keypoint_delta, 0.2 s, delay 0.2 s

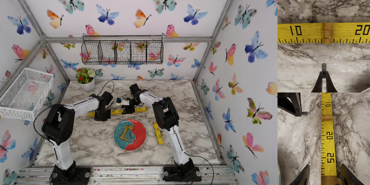R -114 846 524, -70 71 -9, -9 4 100, 54. L -235 848 447, -5 100 5, 99 4 10, 7. Camera 884, 0 77 63, 100 0 0

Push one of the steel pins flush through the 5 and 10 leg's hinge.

R497498503497498496496497505 L503498507501499508515501509
